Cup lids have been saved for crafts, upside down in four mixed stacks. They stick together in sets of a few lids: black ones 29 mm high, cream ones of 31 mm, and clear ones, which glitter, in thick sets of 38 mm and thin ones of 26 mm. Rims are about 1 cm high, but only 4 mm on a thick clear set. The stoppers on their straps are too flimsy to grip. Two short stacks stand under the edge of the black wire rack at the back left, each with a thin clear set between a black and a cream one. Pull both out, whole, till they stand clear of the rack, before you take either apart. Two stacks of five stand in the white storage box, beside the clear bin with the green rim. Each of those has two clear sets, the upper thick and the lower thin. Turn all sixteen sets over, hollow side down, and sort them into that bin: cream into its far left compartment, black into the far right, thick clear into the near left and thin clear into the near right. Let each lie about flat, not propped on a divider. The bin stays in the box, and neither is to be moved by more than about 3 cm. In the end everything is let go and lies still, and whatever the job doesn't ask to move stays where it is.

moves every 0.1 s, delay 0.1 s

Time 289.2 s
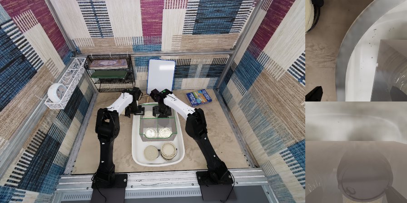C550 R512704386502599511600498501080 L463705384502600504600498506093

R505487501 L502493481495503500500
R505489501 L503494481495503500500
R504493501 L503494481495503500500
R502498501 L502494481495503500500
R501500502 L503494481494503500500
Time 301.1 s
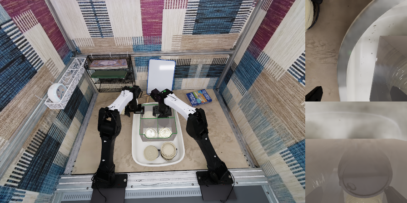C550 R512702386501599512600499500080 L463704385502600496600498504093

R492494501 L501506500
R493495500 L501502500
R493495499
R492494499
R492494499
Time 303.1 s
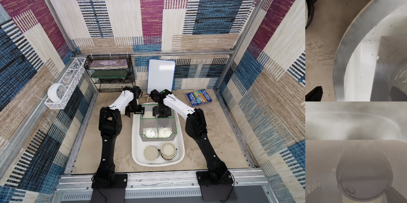C550 R512704386503599511600497501080 L464705385503600494600498503093

R505500504 L500504500498500501500
R506502504 L500505500497500501500
R506505504 L500506500497500501500
R506505503 L500506500
R506505503 L500506500
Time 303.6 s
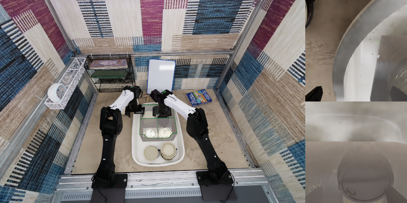C550 R512704386501599513600499501080 L464705385502600492600498503093

R506505503 L500506500
R507505503 L500506500
R507504503 L500506500
R507505503 L500506500
R506504502 L500506500
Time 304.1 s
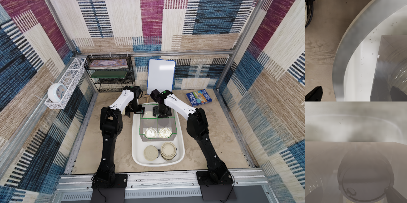C550 R512704386500599514600500501080 L464705385502600492600498503093

R506504502 L500506500
R506504502 L500506500
R506504502 L500506500
R506504502 L500506500
R506504502 L500506500
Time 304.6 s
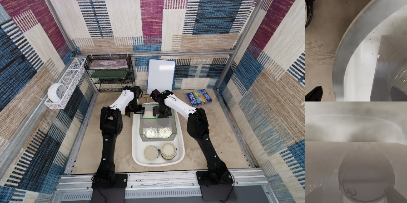C550 R511704387499599513600501502080 L464705385502600492600498503093

R506504502 L500506500
R506500501500501497500 L500503500
R505497501500501496500 L500500500500500502500
R506495501499501495500 L500499500501500504500
R505494502499501494500 L500499500502500505500
R503495499499500492500 L498497500502500507500
R501497494498500491500 L495495500503500508500
R500498492498499493500 L495493500503500508500
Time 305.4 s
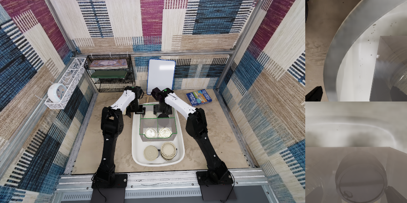C550 R513703390503599513600497500080 L465706385500600492600501503093

R500498491499499494500 L494492500504500509500
R500498491499499495500 L494492501504500509500
R499498491499499495500 L493491501504499510500
R500498491499499495500 L494491500504500510500
R501498492499499495500 L495491500504500510500
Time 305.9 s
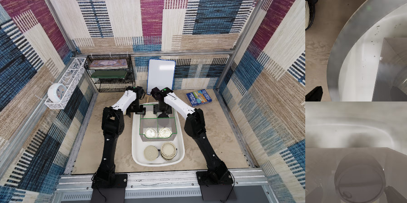C550 R513703390505599513600495500080 L464706386493600494600508503093

R501499492499500497500 L496492500503500507500
R501499495 L497492499503500505500
R500502498 L498493499502500504500
R500503499 L498493499502500504500
R500505499 L498494499502500503500
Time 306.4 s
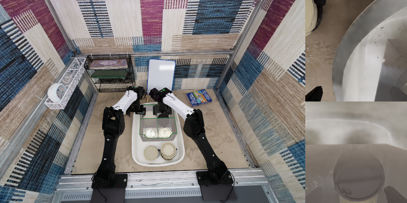C550 R513702388508599513600492501080 L463705386489599495599512503093

R500507499 L498496499
R500508499 L499498499
R500506501 L499499499
R500505501 L498500499
R500504501 L499502499
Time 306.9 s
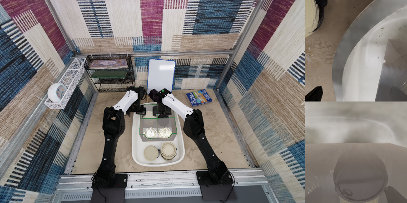C550 R513704387508599513600492501080 L463705386487599496599513503093

R500504501 L499503499
R500504501 L499504498
R500504501 L499504498
R500504501 L499504498
R500504500 L499504498
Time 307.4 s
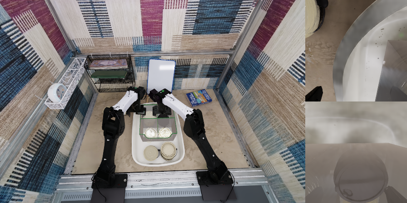C550 R513704387508599513600492501080 L463705386487599497599513503093

R500504500 L499504498
R501504500 L499504498
R501504500 L499504498
R501504500 L499504498
R501503500 L499504498
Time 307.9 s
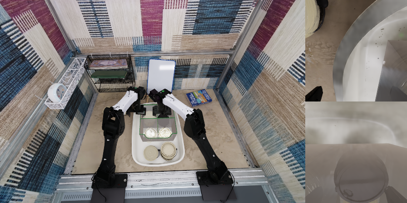C550 R512704388507599514600493501080 L463705386487599497599513503093

R501504500 L499504498
R501504500 L499504498
R501503500 L499504498
R501503500 L499504498
R500503500 L499504498
R498503499 L500504498
R496503498500500501500 L502504499500500500500
R494503498 L503504499
R493503498499500502500 L505504499500500499500
R491503498499500503500 L506505499500500498500
R489503498500500503500 L507505499500500497500
R489503498500500503500 L507505499
R489503498500500503500 L507505499
R490503498500500503500 L507505498
R490503499500500503500 L507505498
R491503499500500503500 L507505498
R492503499 L507505498
R492501499 L507503498
R492500499 L507501498
R492498499500500503500 L507499499500500497500
R491495500501500504500 L507497499500500496500
R491493499501500505500 L507495499500500495500
R492491499501500505500 L507493499500500494500
R492489499501500506500 L507492498500500493500
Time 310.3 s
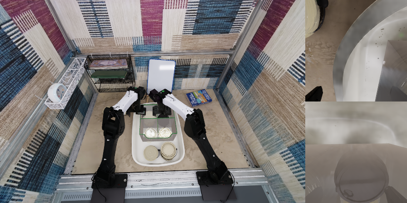C550 R512704388507599514600493500080 L463705386487599497599513503093

R492487499500500507500 L508490498500500492500
R491485498500500507500 L507488498501500491500
R490483497500499508500 L508486498501500490500
R490483498500499508500 L509486498501501490500
R491484498500499507500 L509486498501501491500
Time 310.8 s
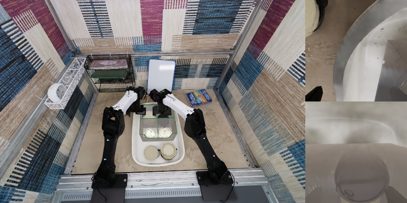C550 R512704387506599513600494500080 L463705386489599497599512504093

R491483498501499507500 L509486498501501492500
R491483498501499507500 L508486498502501492500
R491483498501499506500 L508486499502501493500
R491484499502499506500 L508486498502501493500
R492484500503499505500 L507486499502501494500
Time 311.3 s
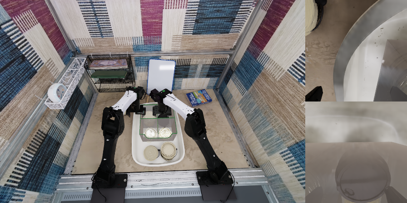C550 R512704387504599511600496500080 L463705386491599496599510504093

R494484502503500504500 L507487500502501494500
R494486503504500504500 L506490501502501496500
R494490504503500503500 L505495502502501497500
R494493504503499503500 L504498502
R494497504503499502500 L504499502
